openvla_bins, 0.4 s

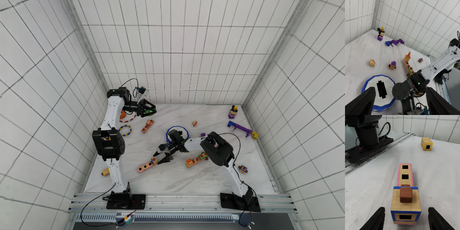R -97 278 878, -84 54 -9, -49 -67 56, 55. L -104 -34 776, 96 11 24, 17 44 -88, 62. Camera 893, 0 -65 -76

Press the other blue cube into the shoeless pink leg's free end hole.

157 100 105 118 156 136 214 128 128 128 128 128 128 175
